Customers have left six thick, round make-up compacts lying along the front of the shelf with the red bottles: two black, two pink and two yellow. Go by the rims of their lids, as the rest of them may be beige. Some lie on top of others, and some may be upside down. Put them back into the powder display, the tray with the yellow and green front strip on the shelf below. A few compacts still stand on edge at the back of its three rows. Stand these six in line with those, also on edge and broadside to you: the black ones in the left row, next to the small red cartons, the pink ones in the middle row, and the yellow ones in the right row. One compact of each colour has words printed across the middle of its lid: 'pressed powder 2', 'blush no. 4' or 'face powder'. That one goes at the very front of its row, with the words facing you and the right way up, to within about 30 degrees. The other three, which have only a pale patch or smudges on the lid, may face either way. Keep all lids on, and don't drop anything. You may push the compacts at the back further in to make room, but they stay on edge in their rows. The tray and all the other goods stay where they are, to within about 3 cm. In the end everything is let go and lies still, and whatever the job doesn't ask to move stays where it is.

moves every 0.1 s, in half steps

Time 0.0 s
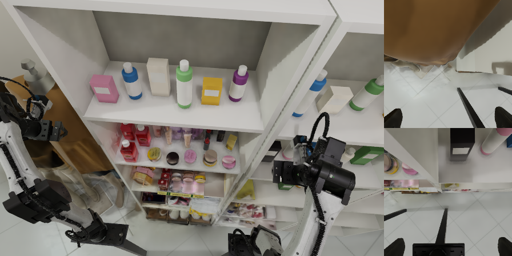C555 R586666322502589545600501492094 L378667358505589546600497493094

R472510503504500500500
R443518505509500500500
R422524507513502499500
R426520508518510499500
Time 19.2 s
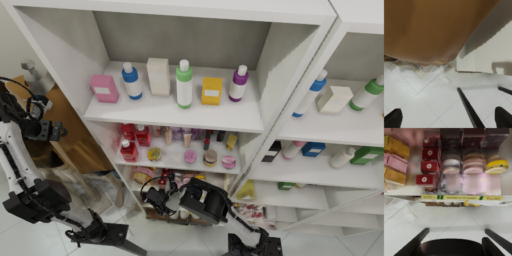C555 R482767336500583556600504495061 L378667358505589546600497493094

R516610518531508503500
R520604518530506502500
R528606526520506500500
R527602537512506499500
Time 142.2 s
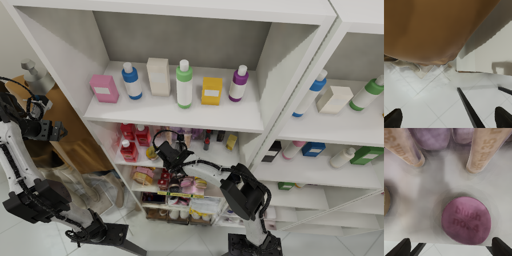C555 R492724362499583555600506493081 L378667358505589546600497493094

R526508468490548489500
R528514473490542489500
R526518477491540487500
R523520482492538488500
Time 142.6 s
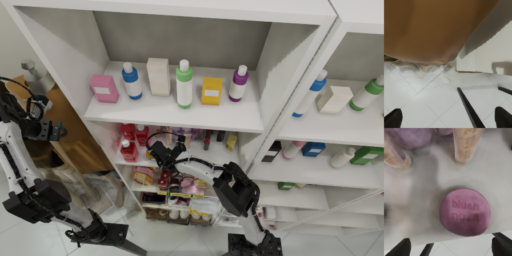C555 R491726361509586551596506474081 L378667358505589546600497493094

R523516482495528487500
R525508478497518488500
R524500480499510488500
R520498485499508488500
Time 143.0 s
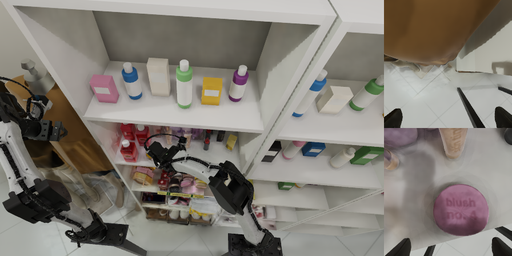C555 R492727360513587548594505466081 L378667358505589546600497493094

R517498486499506488500
R517498486499504488500
R517502488500502489500
R513504491500502491500
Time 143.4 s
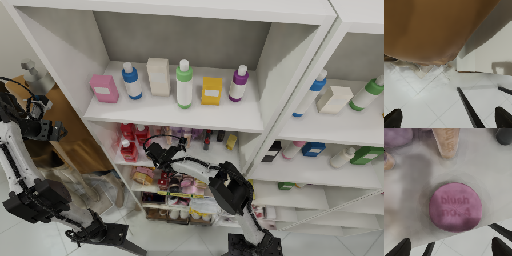C555 R493726359517586548593502464081 L378667358505589546600497493094

R511504496499502493500
R508504497
R503504499
hold
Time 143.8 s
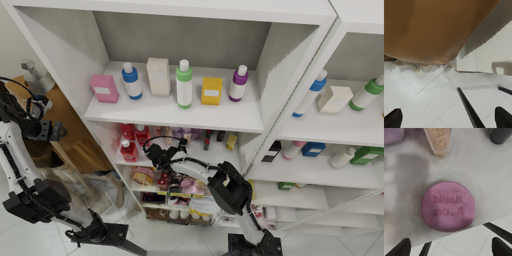C555 R495727358520586547593498464081 L378667358505589546600497493094

R497496503
R497496503
R497498503
hold
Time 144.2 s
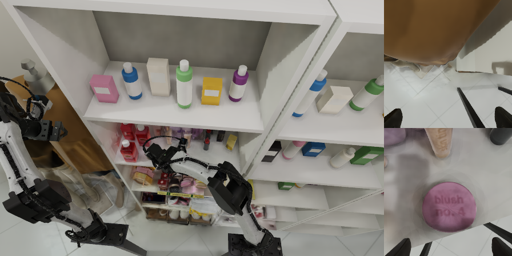C555 R494727358520586547593499464081 L378667358505589546600497493094

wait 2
R507514514499498502500
R511524525
R515532531
R515534529499496502500
R514536526
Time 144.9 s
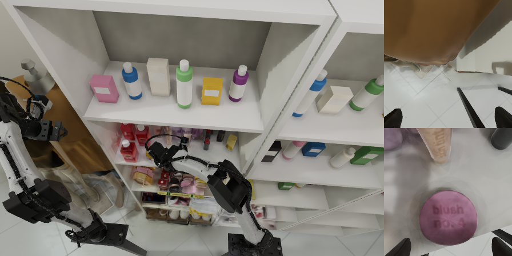C555 R496729361520586548593499463081 L378667358505589546600497493094

R509534524499494502500
R504530521499494502500
R506530520497494501500
R507528519
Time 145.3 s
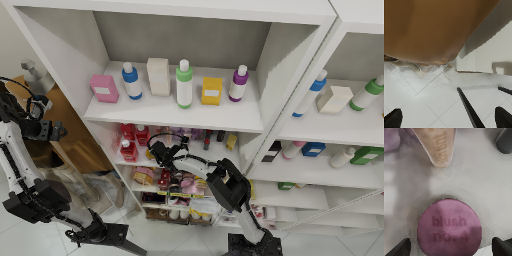C555 R497732363520585548593499464081 L378667358505589546600497493094

R505528518
R505528518
R502526514
R501520512
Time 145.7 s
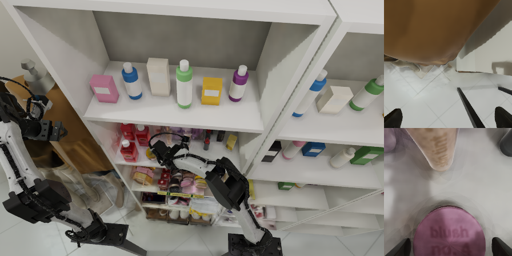C555 R497734365520585548593498465081 L378667358505589546600497493094

R501516507
R501514507
R502514505
R502514505
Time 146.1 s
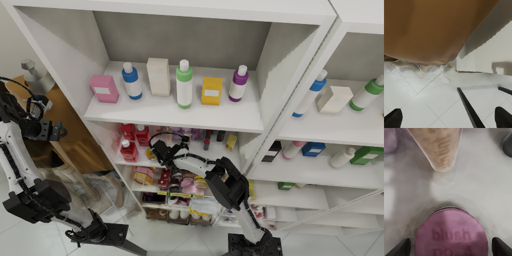C555 R497734366520585548594498465081 L378667358505589546600497493094

R503512503
R501508503
R498504499
hold
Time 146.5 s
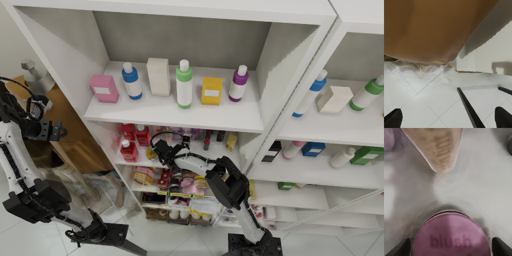C555 R497736366518586547594499466081 L378667358505589546600497493094

hold
hold
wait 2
R500500500502500501495
R500500500502500501495
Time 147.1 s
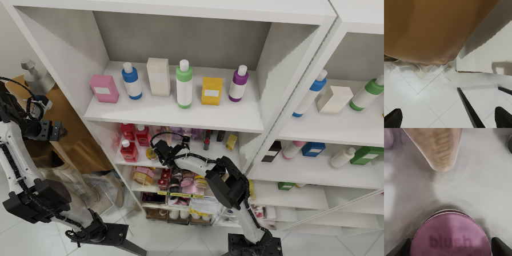C555 R498736366518586547594499466079 L378667358505589546600497493094

R500498500502500501495
R497494501502500501495
R497494501502500501495
R497494501502500501495
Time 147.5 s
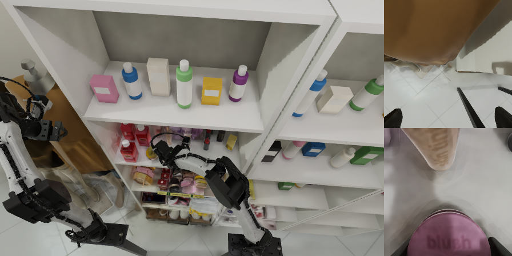C555 R498737366518586547594499466072 L378667358505589546600497493094

R497494501502500501495
R497494501502500501495
R499494502502500501495
R499494502502500501495
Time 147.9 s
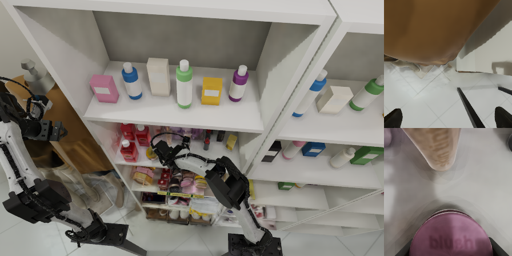C555 R498736366518586547594499466067 L378667358505589546600497493094

R499494502500500500495
R500494500500500500495
R500494500500500500495
R496464489496494505508
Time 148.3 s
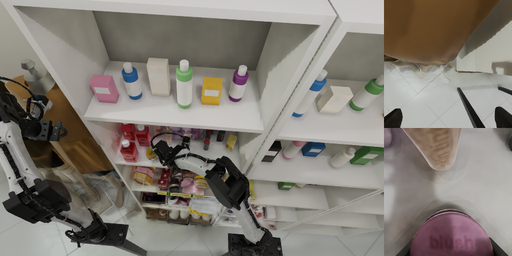C555 R498736366518586547594499466066 L378667358505589546600497493094

R493432477490486508500
R493430466478478510500
R494434460469472510500
R494452455463470509500
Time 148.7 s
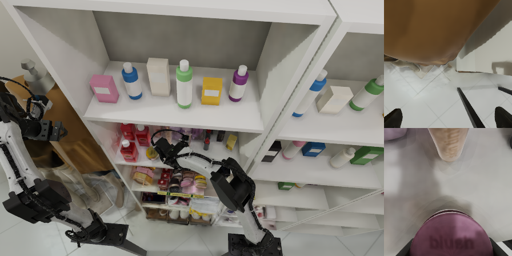C555 R496731362510591541597500475066 L378667358505589546600497493094

R499472453461470509500
R506480459467476505500
R503482464473482506500
R500480471481486507500
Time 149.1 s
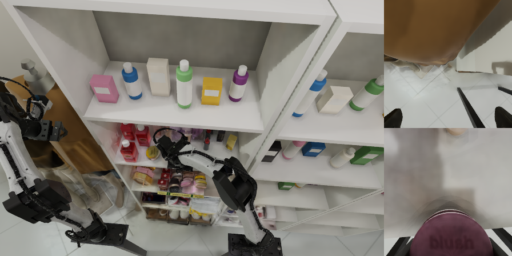C555 R496732357506596527599497486066 L378667358505589546600497493094

R498480475486488507500
R499482478488490508500
R502484477487492505500
R504488476487492505500
